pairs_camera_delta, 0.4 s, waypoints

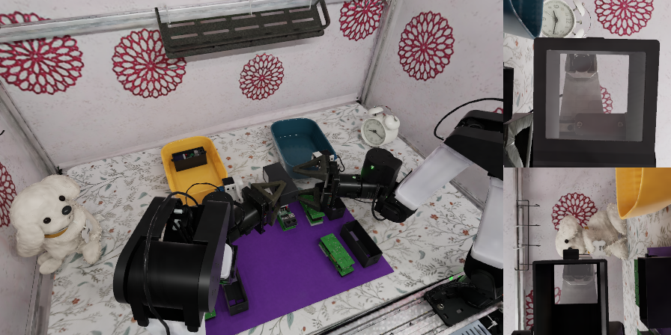R 110 37 705, -99 -5 10, 3 74 68, 84. L 66 56 672, 75 -45 48, 0 -73 -68, 40. Camera 651, 0 -72 -69

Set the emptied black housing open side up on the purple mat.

R: position x=-36 y=-6 z=+0 rotation rx=+0.2 ry=-0.2 rz=+0.1 grip=-40 | L: position x=+0 y=+1 z=+1 grip=-40
